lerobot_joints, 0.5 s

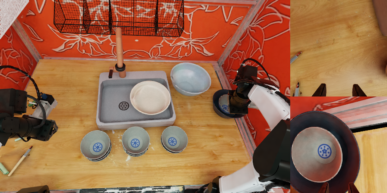R joints -17 97 76 -51 17 82, 344 -459 118, 18 -36 -92, -96 15 -25, 26. L joints 5 63 52 -58 7 19, 239 306 145, 37 -10 -92, -25 -97 0, 34. Camera 0 0 717, 56 -7 -83, -3 -100 7
{"right_j1.pos": -17.2, "right_j2.pos": 97.4, "right_j3.pos": 75.9, "right_j4.pos": -51.1, "right_j5.pos": 16.8, "right_j6.pos": 81.6, "right_grip.pos": 28, "left_j1.pos": 5.2, "left_j2.pos": 62.7, "left_j3.pos": 51.9, "left_j4.pos": -58.0, "left_j5.pos": 7.3, "left_j6.pos": 18.6, "left_grip.pos": 37}

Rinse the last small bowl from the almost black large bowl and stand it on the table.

{"right_j1.pos": -18.8, "right_j2.pos": 101.6, "right_j3.pos": 80.0, "right_j4.pos": -54.8, "right_j5.pos": 19.3, "right_j6.pos": 85.4, "right_grip.pos": 28, "left_j1.pos": 5.2, "left_j2.pos": 62.7, "left_j3.pos": 51.9, "left_j4.pos": -58.0, "left_j5.pos": 7.3, "left_j6.pos": 18.6, "left_grip.pos": 37}
